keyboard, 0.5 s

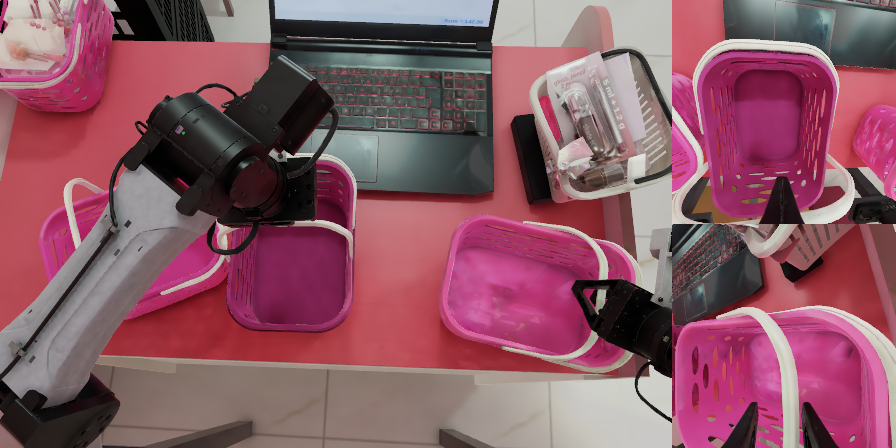R 286 703 111, -34 77 54, 81 53 -24, 33. L -80 630 205, 12 98 14, 99 -12 0, 0. Camera 845, -3 96 28, 100 4 0

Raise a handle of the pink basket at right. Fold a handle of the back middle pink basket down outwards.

R> a20 r34 w4 i4 j12 x1 L> a1 f8 s55 k4 j2
